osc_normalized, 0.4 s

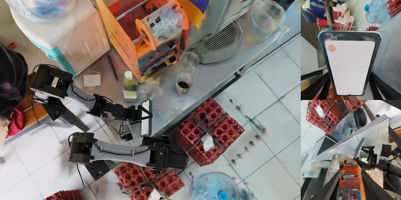R 267 -302 170, 32 41 -85, -81 59 -2, 49. L 298 -190 54, 66 -59 -46, -38 27 -88, 83. Camera 151 -415 1358, 16 21 -97, 79 -61 0

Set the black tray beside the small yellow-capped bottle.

[0.007, 0.047, -0.020, 0.093, 0.051, -0.089, -0.04, 0.017, 0.007, 0.028, -0.070, -0.193, -0.038, -0.53]
